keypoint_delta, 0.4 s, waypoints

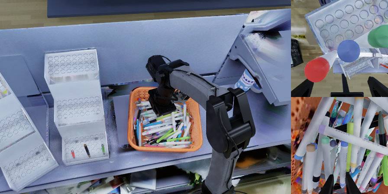R 123 828 445, -5 100 -2, 40 0 -92, 21. L -414 591 266, -7 90 43, 98 -1 20, 92. Camera 893, 8 85 52, 100 -9 0

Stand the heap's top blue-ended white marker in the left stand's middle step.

R499518503504501494506496485 L500500500
